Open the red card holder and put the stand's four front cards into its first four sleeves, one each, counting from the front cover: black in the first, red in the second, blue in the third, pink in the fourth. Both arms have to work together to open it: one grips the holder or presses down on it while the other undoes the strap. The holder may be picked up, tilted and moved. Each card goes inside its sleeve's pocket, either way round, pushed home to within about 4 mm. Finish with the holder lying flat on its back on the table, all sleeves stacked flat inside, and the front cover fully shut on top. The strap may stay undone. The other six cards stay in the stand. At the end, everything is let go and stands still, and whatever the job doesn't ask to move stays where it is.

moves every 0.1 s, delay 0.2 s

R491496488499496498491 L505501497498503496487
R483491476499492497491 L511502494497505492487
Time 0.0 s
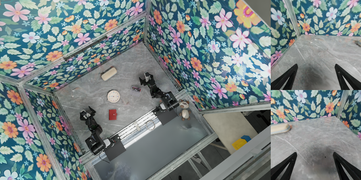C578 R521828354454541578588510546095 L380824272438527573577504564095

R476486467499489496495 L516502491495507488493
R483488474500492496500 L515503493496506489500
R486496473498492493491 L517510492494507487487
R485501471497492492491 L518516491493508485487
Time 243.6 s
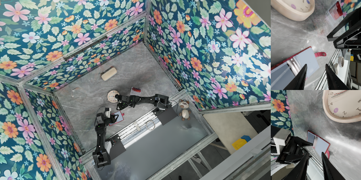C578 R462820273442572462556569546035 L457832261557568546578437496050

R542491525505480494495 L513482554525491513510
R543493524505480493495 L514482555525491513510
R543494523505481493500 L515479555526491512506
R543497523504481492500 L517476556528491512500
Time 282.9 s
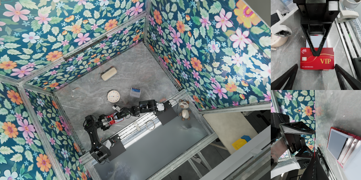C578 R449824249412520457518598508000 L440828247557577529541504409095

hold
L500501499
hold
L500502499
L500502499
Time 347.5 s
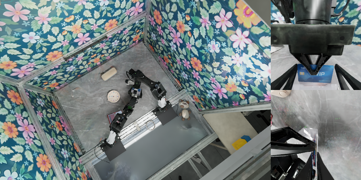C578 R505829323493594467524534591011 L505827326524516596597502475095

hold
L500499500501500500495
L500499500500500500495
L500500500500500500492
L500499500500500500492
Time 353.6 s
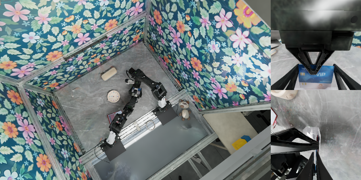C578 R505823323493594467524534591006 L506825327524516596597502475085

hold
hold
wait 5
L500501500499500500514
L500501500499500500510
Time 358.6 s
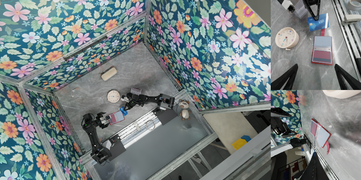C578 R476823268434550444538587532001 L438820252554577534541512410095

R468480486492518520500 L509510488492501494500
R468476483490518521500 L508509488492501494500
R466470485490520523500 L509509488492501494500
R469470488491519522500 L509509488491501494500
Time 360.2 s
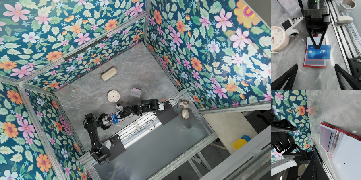C578 R456830251415530457529595509001 L442823248558577526539502408095

R489475502500504512500
R491474503500504512500
R491474503500503512500
R491474503500503512500
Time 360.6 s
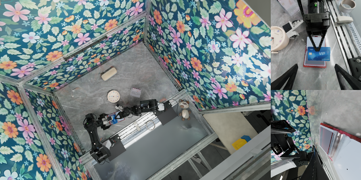C578 R454831250414529457528595509001 L442823248558577526538502408095

R491474503500503512500
R492475503500503511500
R494479502499502509500
R496483501499501507500
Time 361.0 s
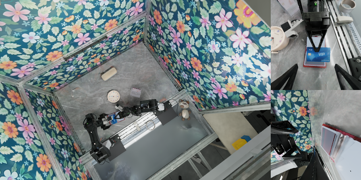C578 R454829251413527459526596509001 L442823248558577526538502408095

R497487500499501505500
R498491500500500503500
R499495499
R500497499
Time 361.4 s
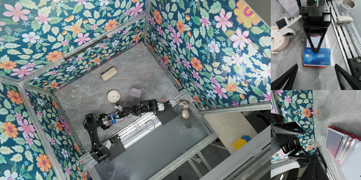C578 R452825251411521460520598508001 L442823248558577526538502408095

R501498500
hold
R501498500
hold
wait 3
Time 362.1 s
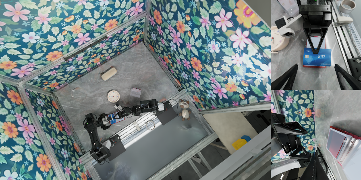C578 R452824251411520460519598508001 L442823248559577526539502408095

R501503500
R501503500
R501503500 L500504500501502500500
R501503500 L501507499502503500500
R501503500 L501510498502504500500
R501503500 L501509499503505501500
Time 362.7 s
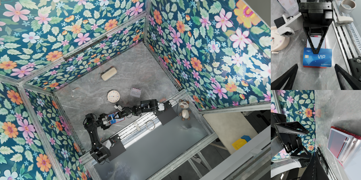C578 R452824251410520460518598508001 L442824248559577526539502408095

R501503500 L500507501503504501500
R501502500 L500506502503503501500
L500506501503503501500
L500507501502502501500
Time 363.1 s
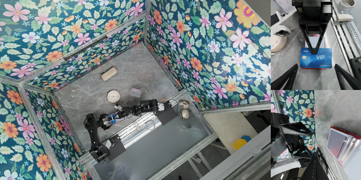C578 R452824251411520460519598508001 L443826248560576525536502407095

L500505501
L500503501
hold
hold
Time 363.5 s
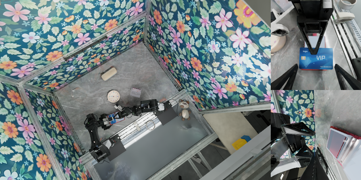C578 R452824251411520460519598508001 L443828248560576525536503407095

hold
hold
L500501500
L500502500
L500502501
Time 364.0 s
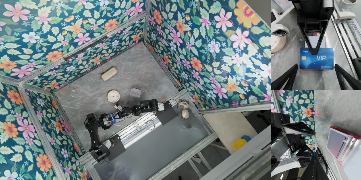C578 R452824251411520460519598508001 L443828248559576526535504406095

L499502501
hold
hold
hold
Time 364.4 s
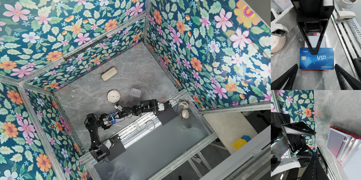C578 R452824251411521460519598508001 L443829248560576525535504406095

hold
L499500500500500500495
L499500500500500500495
L499500500500500500492
L500500500500500500492
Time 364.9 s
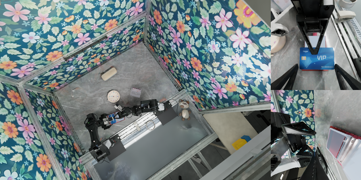C578 R452824251411521460519598508001 L443829248560576525534504406092

L500500500500500500492
L500500500500500500493
L500500500500500500495
L500500500500500500495
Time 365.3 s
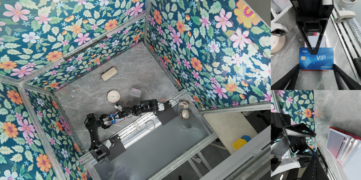C578 R452824251410521461519598508001 L443829248560576525534504406085

L500500500500500500506
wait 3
R500500499499500500514
R500500499499500500514
R500500499499500500510
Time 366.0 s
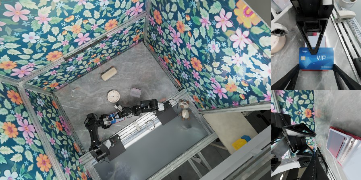C578 R452824251410521461519598508002 L443829248560576525534504406085

hold
hold
hold
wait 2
R513497505
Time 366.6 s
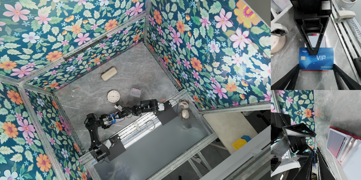C578 R452824251410521461519598508014 L443829248560576525534504406085

R527494511
R531491514
R525496513503500497500
R517506513505501491500
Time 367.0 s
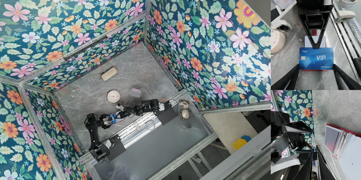C578 R458825252411523460521597508014 L443829248560576525534504406085

R517518511508501485495 L498504500497499506500
R520529511509501480495 L496509501495498513500
R523537513510501477495 L493513501492498519500
R523539514510502476500 L490515500491496521500
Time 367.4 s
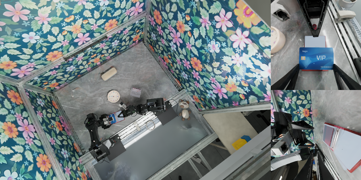C578 R464823254412528461526596510010 L443829248559577524534504406085

R519534513509502480500 L488513500492495518500
R517530512509502482496 L486512499493494517500
R514526512508502484500 L487510499494495516500
R512522512508502486500 L488509500495495515500
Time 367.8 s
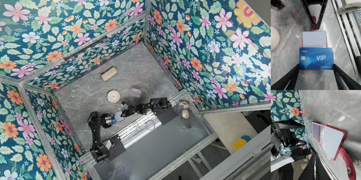C578 R469830255419545462542589516002 L443833248547586518532502405085

R509516512507502489500 L489508500496496514500
R506512511506502491500 L489507500497496513500
R502507510505502494506 L490505500498496510500
R499503509504502497500 L492505501498496510500
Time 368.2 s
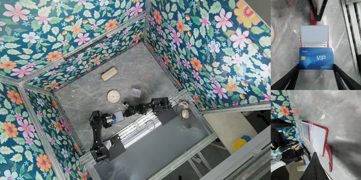C578 R473836256426557464553582520000 L442835248538591514533500406085

R496500508504502499500 L493505502498497511500
R495498508504502500500 L495506502498498512500
R495498508504502500500 L495506502498497512500
R495498508503502500500 L493505502499496510500
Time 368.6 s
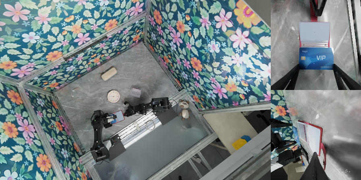C578 R474837257428560465556580521000 L442836248532594512534500406085

R495498506503502500500 L492503502500496508500
R497498504 L491502502500496506500
R499499502 L492501502501497505500
L493501502501498505500
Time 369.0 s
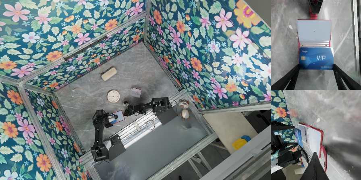C578 R473837258427560468556580522000 L443838248527596510534500406085

L493501502501498505500
L495500501501498504500
L497500501501499503500
hold
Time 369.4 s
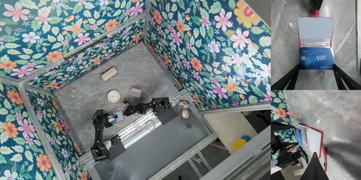C578 R473837259427561469557579523000 L441838249525596510536501407085

hold
hold
hold
hold
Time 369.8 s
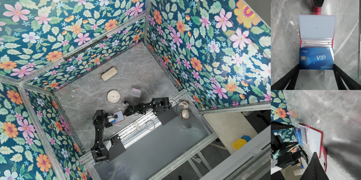C578 R473837259427561469557579523000 L441838249522597511536502407085

R501507500 L503503501
R502513500 L504505502500501499500
R503517500 L505507502
R505520500 L505509503499501498500
R506518500 L506510503499501498500
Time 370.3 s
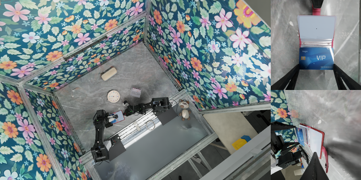C578 R472837259426560469556580523000 L441839249522597511535503407085

R506514500 L506510503499501497500
R505514500 L506508503
R506516500 L506506504
R507517500 L508505503
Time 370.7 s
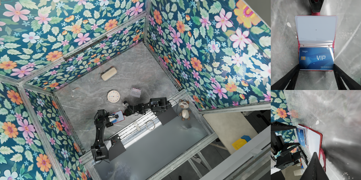C578 R472839259426559469555581523000 L442841249523597511534502406085

R508515500 L508505503
R508513500 L507505502
R508513500500500497500 L507505502
R508513500499500497500 L505504501
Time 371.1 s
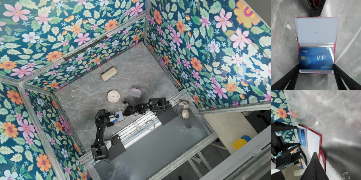C578 R471840258426559469554581522000 L444842250523597511534503406085

R509513500500500497500 L505503500
R508512500500500497500 L503502500
R505507501 L503502500
L503502500
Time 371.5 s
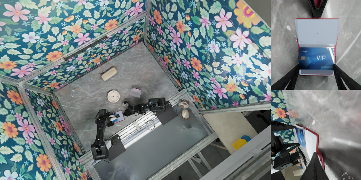C578 R473842259426560469556580523000 L444843251523597512534503406085

R501502500 L503502500
R501502500 L503501500
R501502500 L503500501
R501502500 L502500501
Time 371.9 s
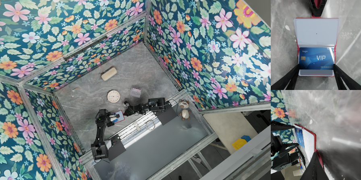C578 R473842259427560469556580523000 L445843250523597511534502406085

R501502500
hold
hold
hold
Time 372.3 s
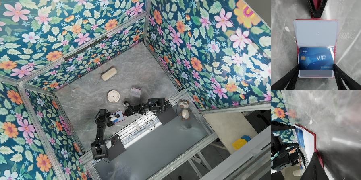C578 R473842259427560469556580523000 L445843251525596510534501406085

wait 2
L500499500
L501499500501500501500
hold
L501499501
hold
L501499500
L501500500
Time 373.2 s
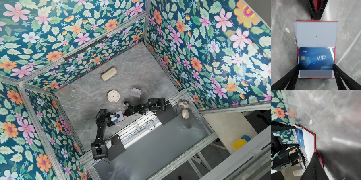C578 R473843259427560469556580523000 L446843251525596511534501406085

L502500500
L501499501
L501499501
L502499501
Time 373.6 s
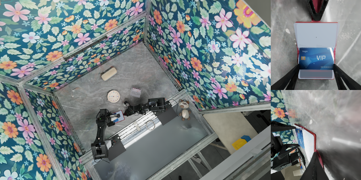C578 R473843259426560469556580522000 L446843251525596511534502406085

L503499501
L503499501
L504499501
L504499501
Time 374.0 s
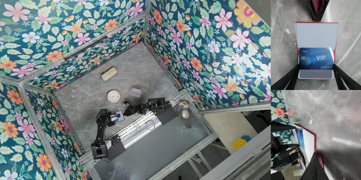C578 R473843259426560469556580522000 L446843251524596511535502406085

L504499501
L504500501
L504500501
L504499501
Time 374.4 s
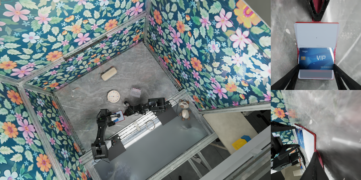C578 R473843259426560469556580522000 L447843251523597511535502406085

L504500501
L503500501
L503500501
L503500500
L503500500
L503500500
L503500500
L503500500
L503500500
L503500500
L503500500
L500500499
L497500499500501500500
L495500498
L493500498
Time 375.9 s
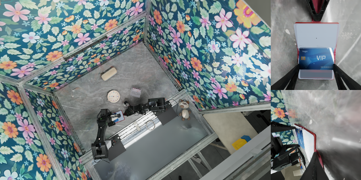C578 R473843259426560469556580522000 L447843251523597511535502406085

L492499498
L492498498
L493498498
L494499498
L495499498
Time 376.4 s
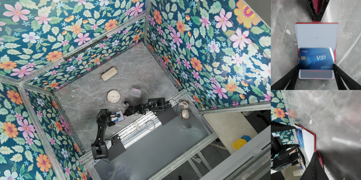C578 R473843259426560469556580522000 L447843251524596511534503406085

L495500498
L495500498
L494500498
L494500498
L494500498
L495500498
L496500498
L497500498
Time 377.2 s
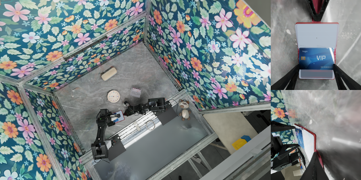C578 R473843259427560469556580522000 L446843251524596512534503406085

L497500498
L498500498
L498500499
hold
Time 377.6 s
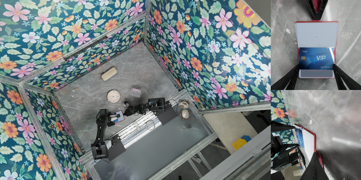C578 R473843259427560469556580522000 L446843251524596511533503406085

hold
hold
hold
hold
hold
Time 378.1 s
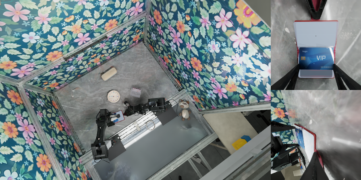C578 R473843259427560469556580522000 L446843251524597511533502406085

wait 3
L501499501
L501499501500499500500
L502499500
L502499501
L502499501
L502499501
